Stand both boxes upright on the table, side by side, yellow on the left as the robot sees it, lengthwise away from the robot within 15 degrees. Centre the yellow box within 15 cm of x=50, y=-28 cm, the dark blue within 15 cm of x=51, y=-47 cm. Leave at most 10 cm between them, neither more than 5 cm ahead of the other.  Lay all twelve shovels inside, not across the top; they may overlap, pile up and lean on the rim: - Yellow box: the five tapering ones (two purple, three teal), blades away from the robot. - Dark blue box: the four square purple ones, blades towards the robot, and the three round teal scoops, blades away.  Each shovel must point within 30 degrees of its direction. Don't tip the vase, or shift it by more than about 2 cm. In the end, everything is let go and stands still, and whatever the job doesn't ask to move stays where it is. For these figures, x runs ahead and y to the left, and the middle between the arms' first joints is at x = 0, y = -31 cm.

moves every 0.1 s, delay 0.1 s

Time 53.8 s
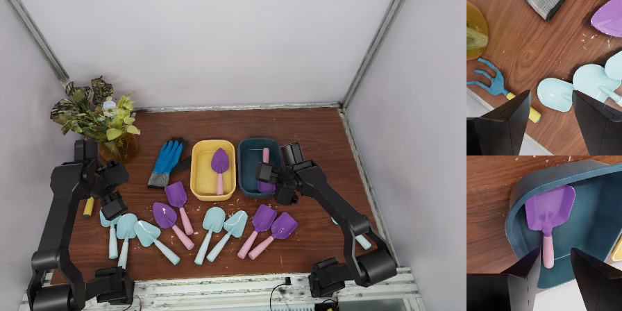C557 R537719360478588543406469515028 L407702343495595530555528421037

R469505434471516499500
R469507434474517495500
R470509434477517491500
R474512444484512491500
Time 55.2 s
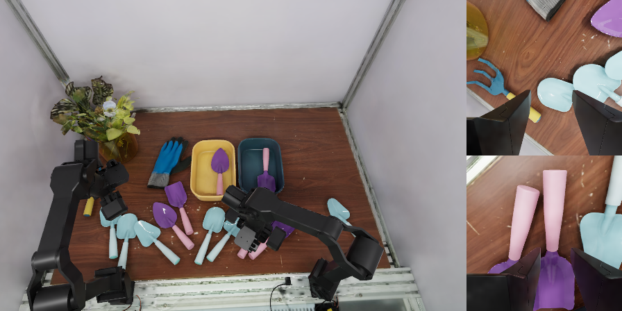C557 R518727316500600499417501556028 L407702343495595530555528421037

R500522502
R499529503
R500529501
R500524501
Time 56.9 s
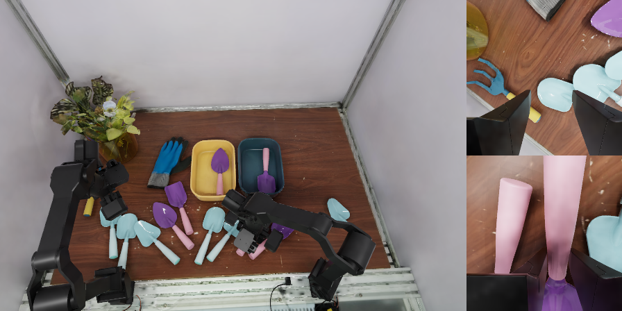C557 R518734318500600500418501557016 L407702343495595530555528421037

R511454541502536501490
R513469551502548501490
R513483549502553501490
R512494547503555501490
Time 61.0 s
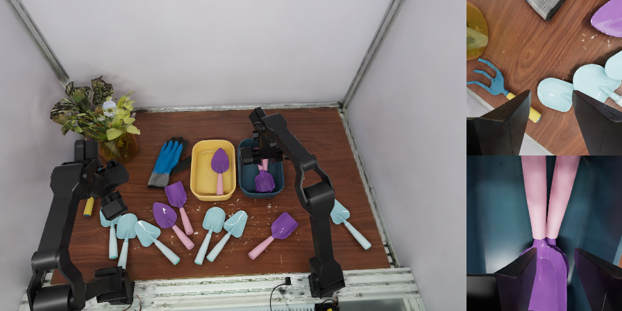C557 R534726380506600505599493514034 L407702343495595530555528421037

R494493440496448500507
R494499444497446500507
R495502446497445501500
R495502448498445501500
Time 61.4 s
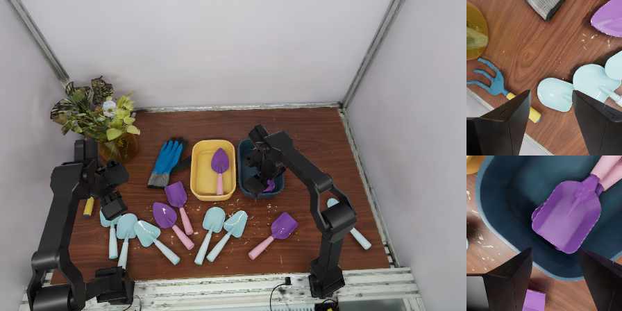C557 R532722357502600502566497575042 L407702343495595530555528421037

R495503448499445502500
R494503447499445502500
R494504444499446503500
R494505442500446503500
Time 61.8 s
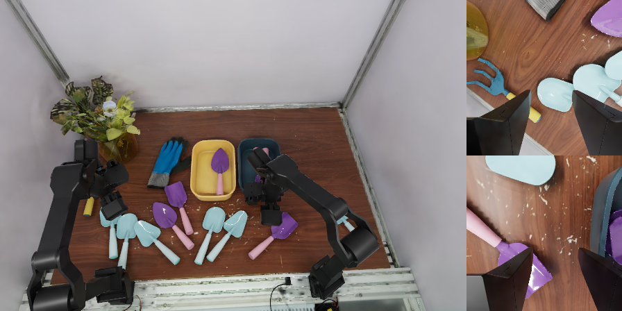C557 R530722335496600499495501600042 L407702343495595530555528421037

R495508444499455502500
R495509449499464502500
R497511466499479501500
R498511481500489501500
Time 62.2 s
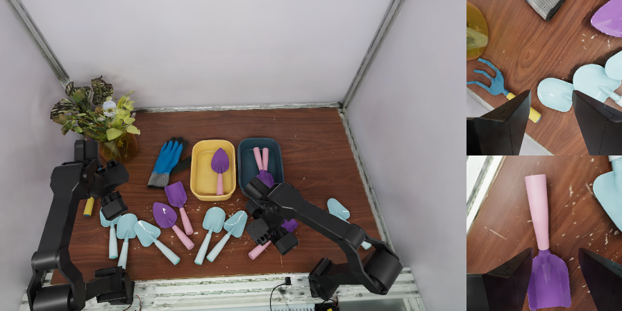C557 R528724314494600494441501581042 L407702343495595530555528421037

R499507493500496500500
R500502498
hold
hold
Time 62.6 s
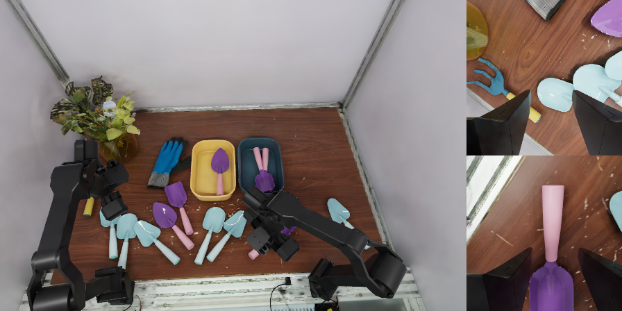C557 R528726311494600494436501577042 L407702343495595530555528421037

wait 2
R499506500
R500513500
R500523500
R500530501500499500500
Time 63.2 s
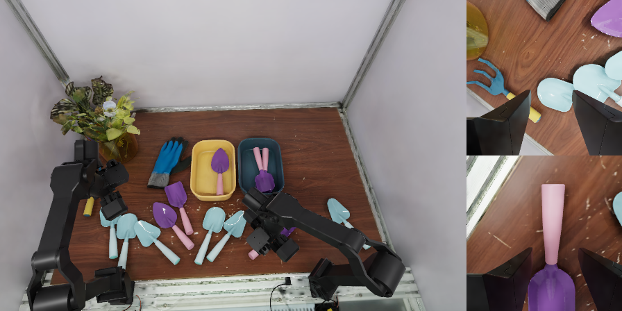C557 R528730311494600494436501577042 L407702343495595530555528421037

R500529501
R500524500
R500516499
R501510499
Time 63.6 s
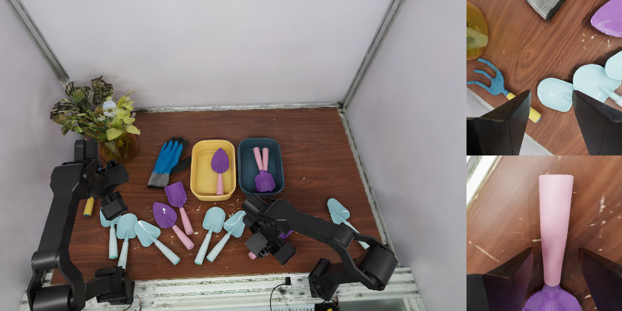C557 R528740311494600494436501577042 L407702343495595530555528421037

R501504500500500500460
R500502500500500500460
R500501500500500500475
R500501500500500500484
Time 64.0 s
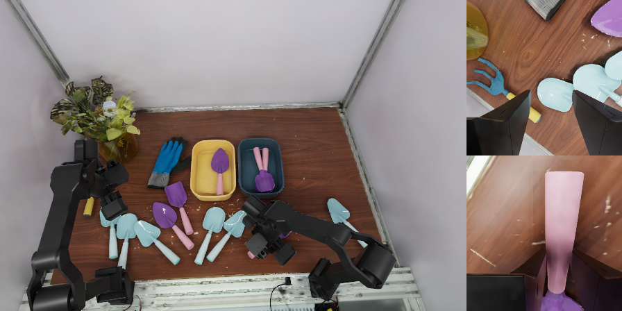C557 R528742311494600494436500577018 L407702343495595530555528421037

R501501500500500500484
R501501499500500500484
R501495500
R501488501
R502474510500505500490
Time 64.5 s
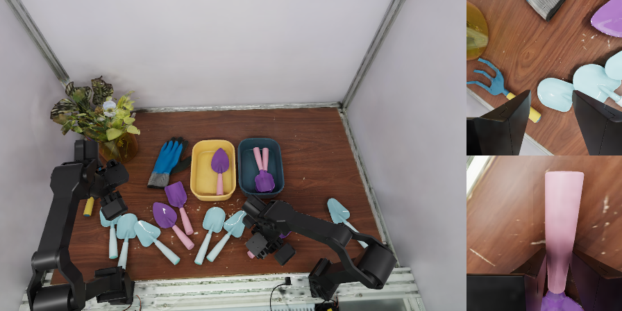C557 R528741312493600495436500577017 L407702343495595530555528421037

R504464517500509499490
R506461536501524499490
R508465550501536498490
R508475557501546498490
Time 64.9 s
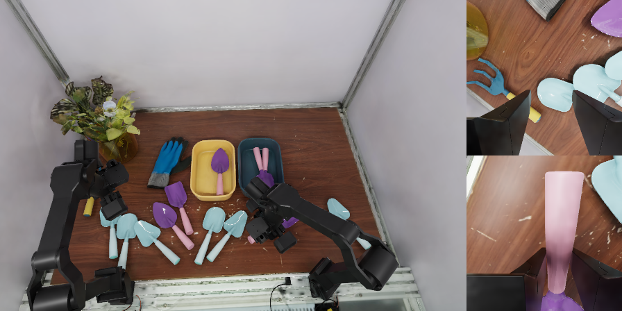C557 R529727322493600496454500589017 L407702343495595530555528421037

R508482555500549498490
R508489553501551499490
R508492551501551499490
R507494549501552499490
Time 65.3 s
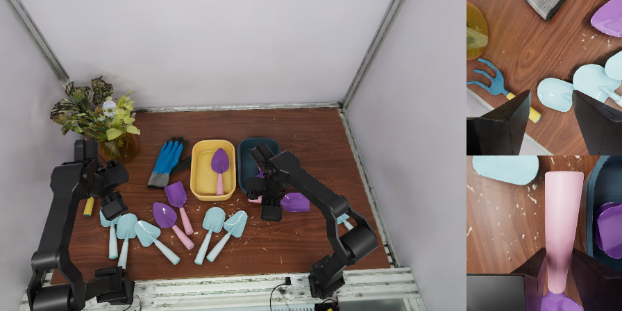C557 R531721344496600501521499598017 L407702343495595530555528421037

R508495549502552499490
R508497550502551500490
R508498551503551501490
R508498553503549501490
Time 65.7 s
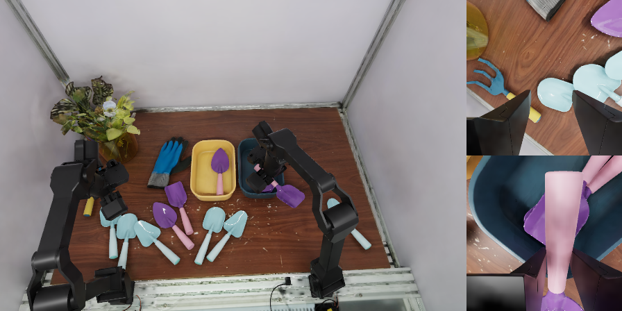C557 R534720364501600505580496560017 L407702343495595530555528421037

R508499555503547501490
R507500548502536501490
R506502539502526501490
R504503525501514500490
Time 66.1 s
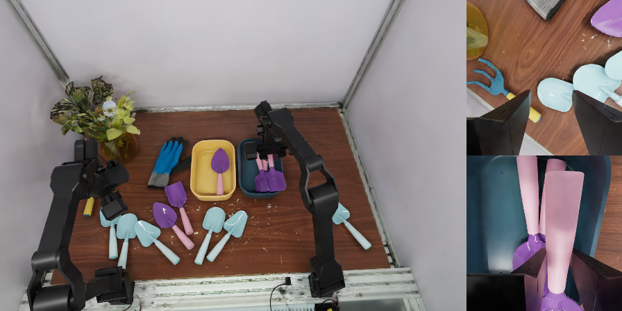C557 R536721385505600507600495507017 L407702343495595530555528421037

R502505515501508500490
R501504506500503500490
R501502502
hold
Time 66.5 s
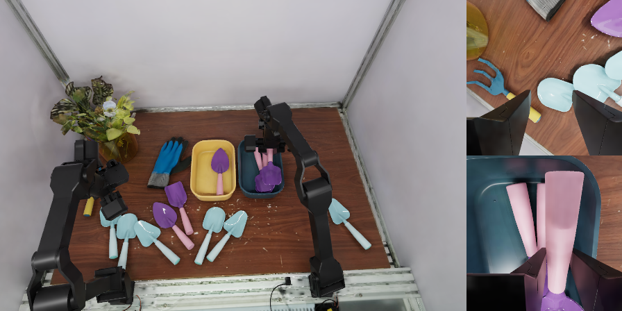C557 R537722390506600508600494497017 L407702343495595530555528421037

hold
hold
R500505500
R500510500499500499490
R501520500497500499490
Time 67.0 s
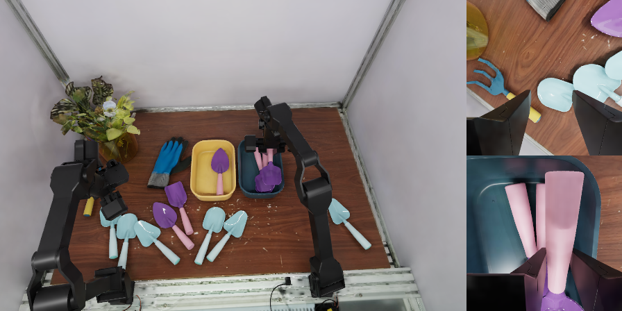C557 R537723390506600507600494497017 L407702343495595530555528421037

R501526501497500499490
R500525501
R500521500
R500513500
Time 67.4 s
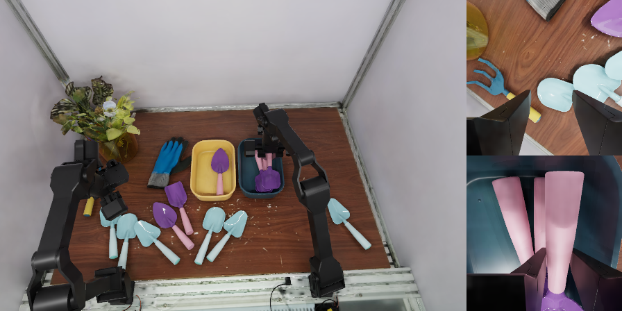C557 R537732390507600504600493497017 L407702343495595530555528421037

R499508500
R499504500500500500519
R500502500500500500519
R500502499499500500518
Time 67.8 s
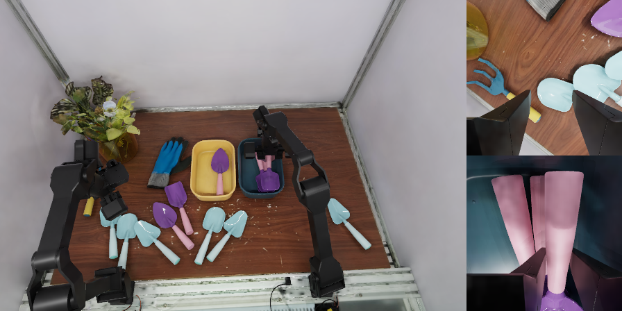C557 R537735390507600505600493497027 L407702343495595530555528421037

hold
hold
hold
hold
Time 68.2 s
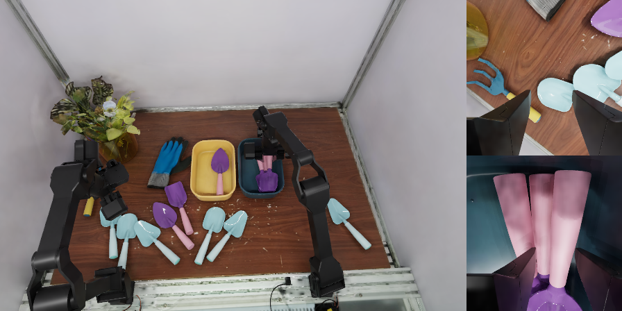C557 R537736390507600504600493497036 L407702343495595530555528421037

hold
R500493500
R501487499
R507473493
R512462488500499501500
R525468475500496501500
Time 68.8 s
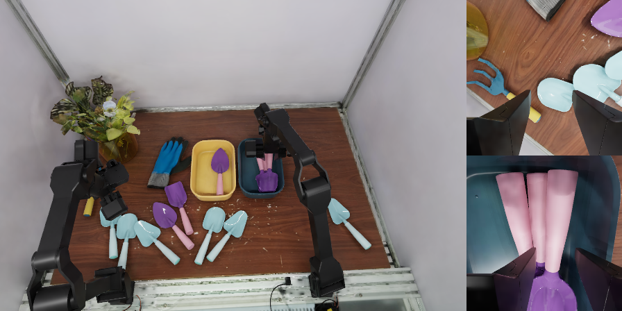C557 R539729389507600504600493497036 L407702343495595530555528421037

R536481463499493502500
R544495454498490502500
R546500453498489504500
R548502451499487504500
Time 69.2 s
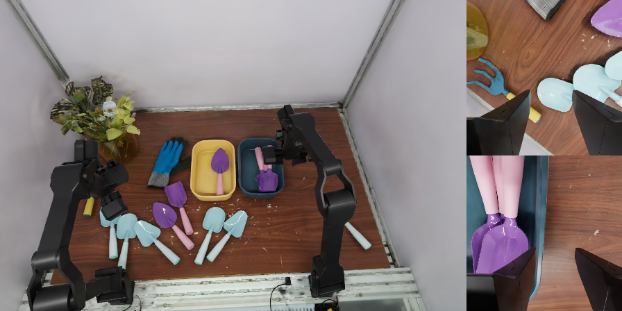C557 R554721374503600503600496507036 L407702343495595530555528421037

R549503450500486505500
R550503449501485504500
R550503449502485504500
R549504449504485504500
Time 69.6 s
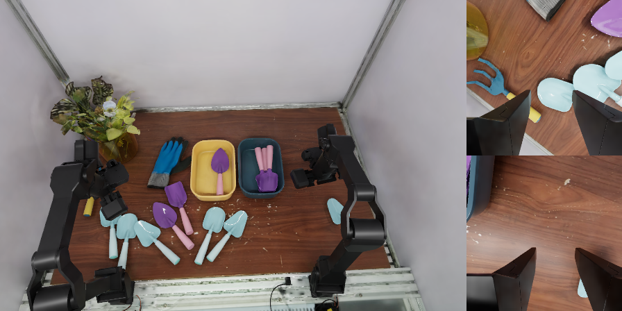C557 R574721355495600503596504526036 L407702343495595530555528421037

R549504449505486503500
R548506450506488501500
R547506452506489499500
R540508458505491498500
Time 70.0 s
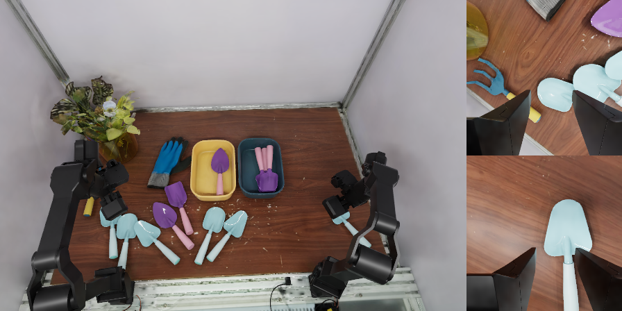C557 R594722335490599509590505544036 L407702343495595530555528421037

R534509465505493498500
R522510478503497498500
R513510487
R504506496
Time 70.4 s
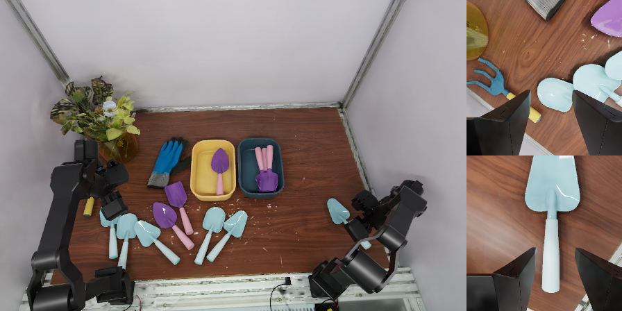C557 R606726323491599514586501551036 L407702343495595530555528421037

R501502498
hold
hold
hold
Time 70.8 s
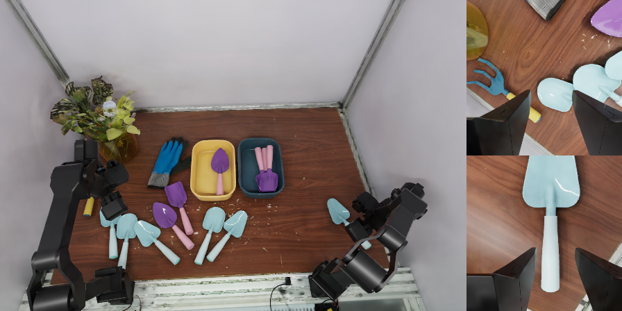C557 R607727322491599514586501551036 L407702343495595530555528421037

R500506500
R500512500
R500522500
R500529500
R500528500
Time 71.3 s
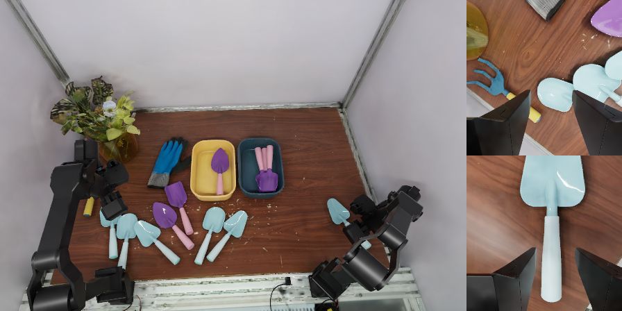C557 R607733322491599514586501551036 L407702343495595530555528421037

R501523500
R501514501
R500509500
R500504500501500500464
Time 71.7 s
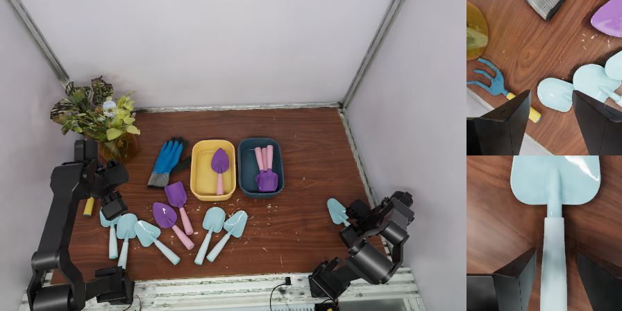C557 R607741322491599514586501551036 L407702343495595530555528421037

R500502500500499500464
R500501501500499500479
R501500501500500500484
R500500500500500500484
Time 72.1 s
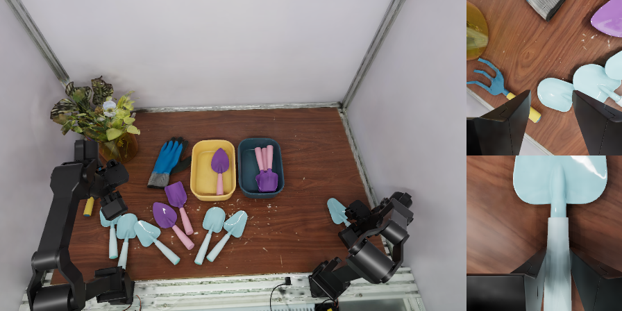C557 R607742322491599514586501551018 L407702343495595530555528421037

R501500500500500500484
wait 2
R499494501
R498488501
R488476505500501500490
R478468509499502501490
R461467516498503502490
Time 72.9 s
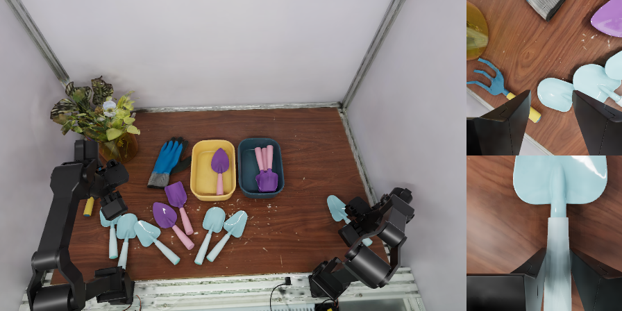C557 R604736324491599514586501551018 L407702343495595530555528421037

R449470521498504502490
R442478524498505501490
R441483524498507501490
R440487524499508501490
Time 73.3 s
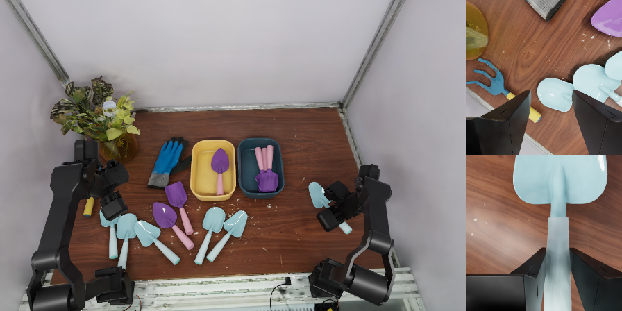C557 R583725331490599511589504546018 L407702343495595530555528421037

R440488525499509501490
R438490525500509501490
R437491526501509501490
R435493527503510502490
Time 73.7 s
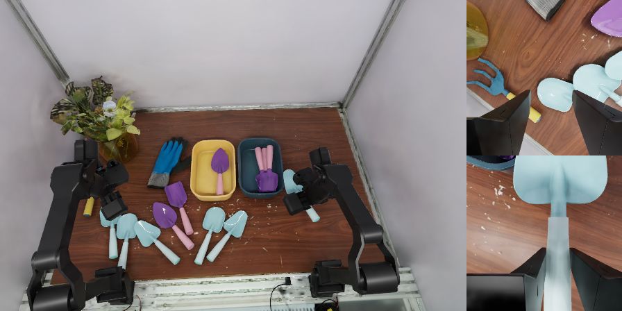C557 R558721341491599510593505536018 L407702343495595530555528421037

R435494527503510503490
R434495527504511503490
R434496527504510503490
R434496527504510504490
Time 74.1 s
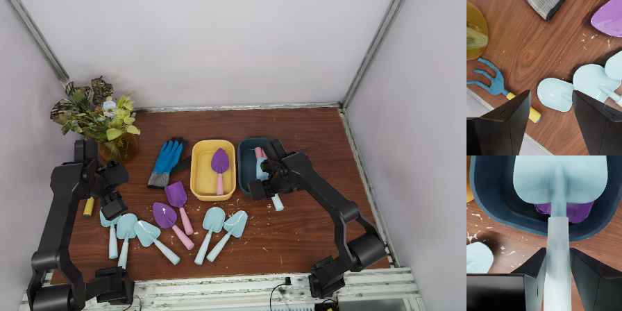C557 R532720351491598516597506523018 L407702343495595530555528421037

R434497527504510504490
R434497527504509504490
R434497527503509504490
R436498527503508505490
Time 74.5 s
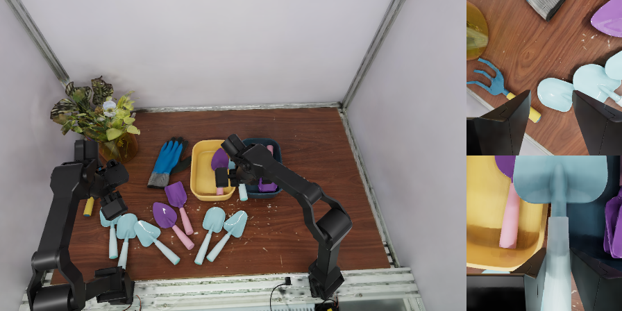C557 R505720361489597522599509510018 L407702343495595530555528421037

R438498525503507505490
R450500520502505503490
R460500516501503502490
R475503511
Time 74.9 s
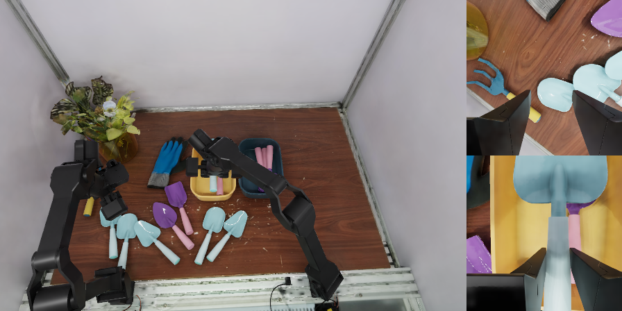C557 R482720369486595526599513503018 L407702343495595530555528421037

R484503507
R494503503
hold
hold
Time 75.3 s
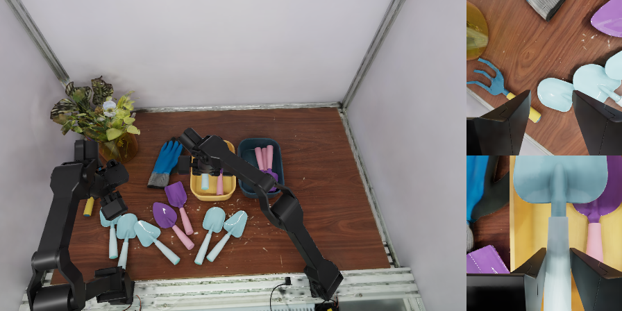C557 R477722372486595527599514502018 L407702343495595530555528421037

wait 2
R501506500498501499490
R502513500496501497490
R501525501495500495490
R501534501495499494490
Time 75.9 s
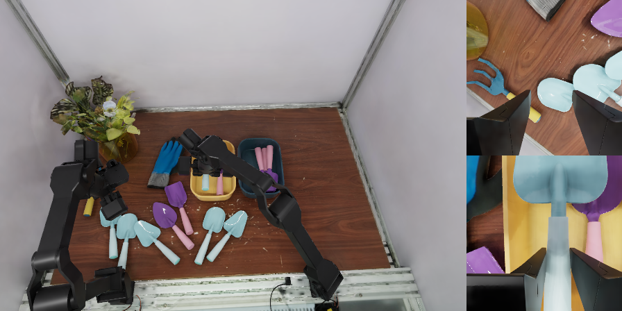C557 R477726372489597524599511501018 L407702343495595530555528421037

R500533501497499497490
R500528501
R500518501
R500510500
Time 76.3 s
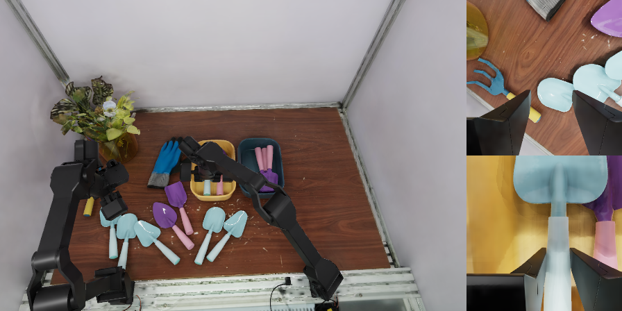C557 R478738372493598520600507501018 L407702343495595530555528421037

R500505499500500499519
R500502500500500499519
R500500501500500500518
hold
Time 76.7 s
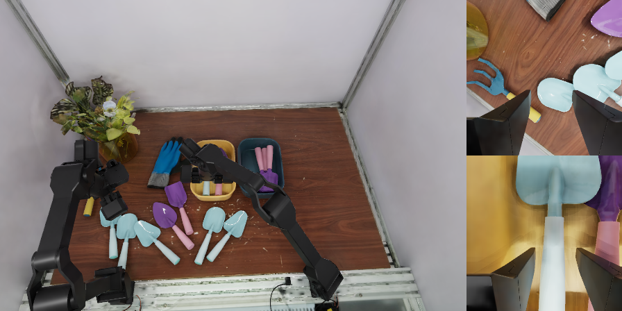C557 R478740372493598520600506501037 L407702343495595530555528421037

hold
hold
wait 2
R499493500
R500487499
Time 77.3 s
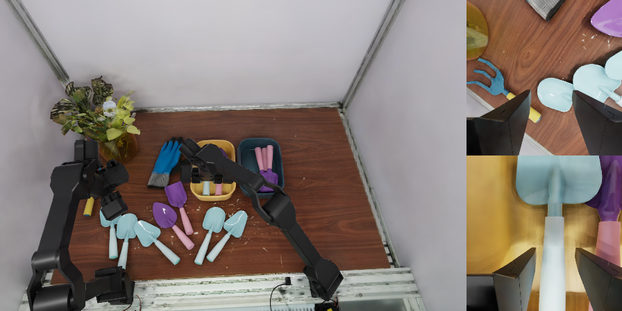C557 R478740372493598520600507501036 L407702343495595530555528421037

R497470495501499501500
R495458490502498502500
R483458471504491503500
R473465454505485504500
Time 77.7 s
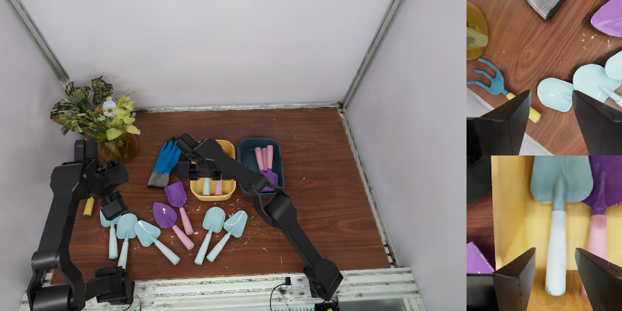C557 R476727369491597521600508504036 L407702343495595530555528421037

R464483440505478502500
R462495438505473500500
R462501437505471499500
R462503437505470498505
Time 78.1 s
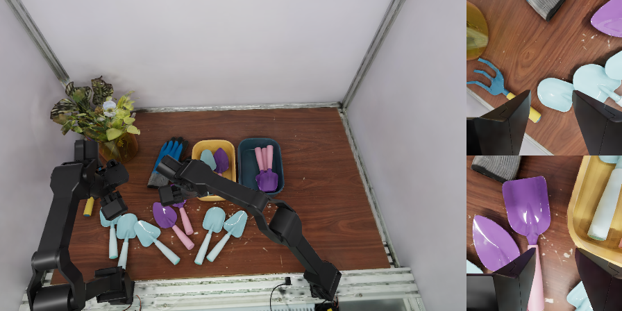C557 R462721345481596523593510535036 L407702343495595530555528421037

R462503437505471498505
R462504436504472497500
R468508446502479497500
R473510455501485497500
